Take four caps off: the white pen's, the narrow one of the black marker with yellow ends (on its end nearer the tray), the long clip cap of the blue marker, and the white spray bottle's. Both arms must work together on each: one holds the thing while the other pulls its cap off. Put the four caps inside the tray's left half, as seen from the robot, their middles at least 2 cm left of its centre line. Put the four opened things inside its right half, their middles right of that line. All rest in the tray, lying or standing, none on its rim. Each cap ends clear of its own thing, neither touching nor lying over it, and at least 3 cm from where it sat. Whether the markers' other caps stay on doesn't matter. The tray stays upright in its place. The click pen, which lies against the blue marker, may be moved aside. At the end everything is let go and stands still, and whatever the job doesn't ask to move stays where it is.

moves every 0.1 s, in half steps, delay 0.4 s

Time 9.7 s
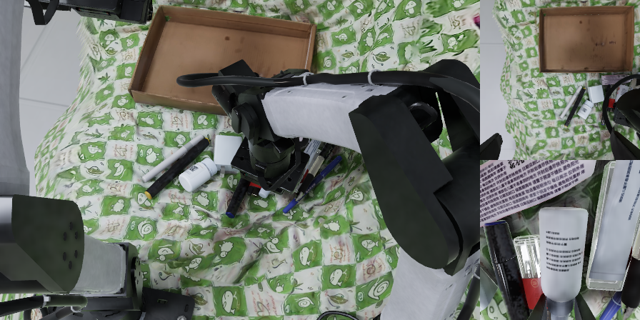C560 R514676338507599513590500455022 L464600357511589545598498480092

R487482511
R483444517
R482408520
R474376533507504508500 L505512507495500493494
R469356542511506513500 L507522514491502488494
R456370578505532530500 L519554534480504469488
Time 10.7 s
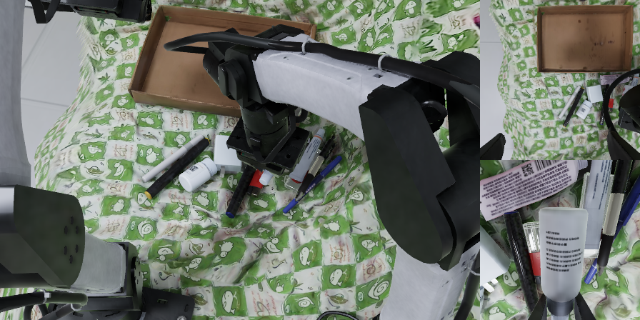C560 R513662339510599503589492455022 L464602358514589543598494480084

R420442628486598578500 L561604573471496406488
R424440616493592573500 L561584561479494414488
R429444607495586568500 L559564549483492425488
R450470566494562547500 L557538534491492446488
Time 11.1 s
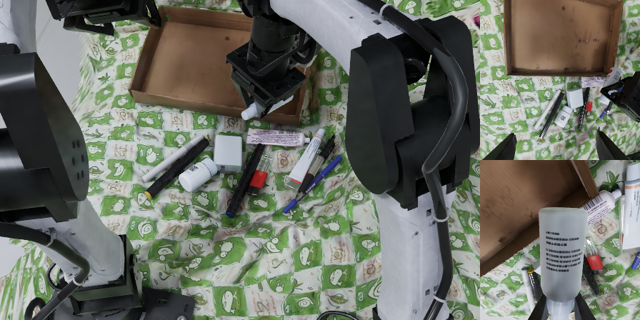C560 R507654362487599496565506424022 L468620369540588524592462486065

R463494533493542528500 L555524522495494463488
R477516506492524514500 L551516511495496476488
R486522497493514505500 L548518503494498483493
R486504497497506503500 L535514498493498488500
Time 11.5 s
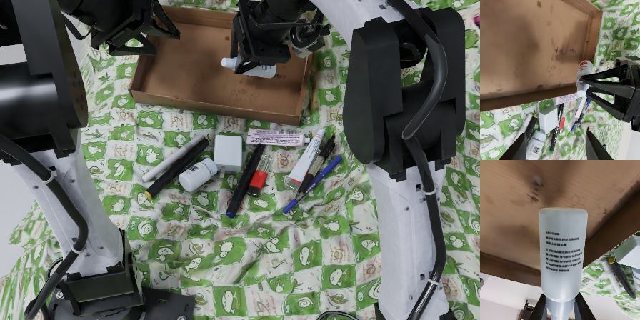C560 R499651382456589510520521404022 L474638380569570516572430496046

R486492497 L522508496492498490500
R485486499 L514502497495500491500
R485484499 L512500498497500493500
R485484499 L512500498497500493500
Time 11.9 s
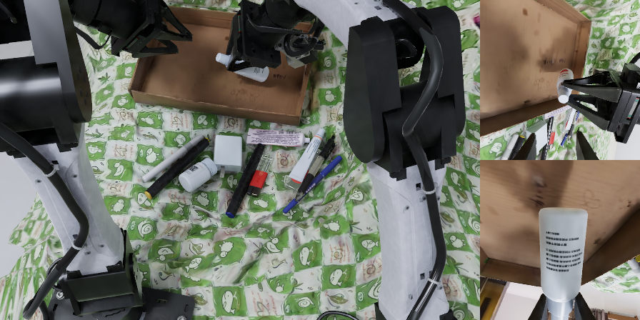C560 R497656385452587514505518402022 L480641383575564518565424497032

R485484499 L512500498497502493500
R485484499 L512500498497502493500
R487484499 L512500498500502494500
R487484499 L510500498500502494500
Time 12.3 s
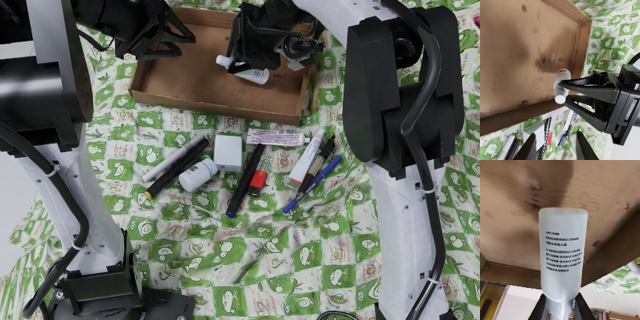C560 R497657385452587513505517402022 L481642383575563518564424499032

R487484500 L512500498498502494500
R489484500 L512500498500502494500
R492484501 L510500498500502494500
R492484501 L510500498498502494500
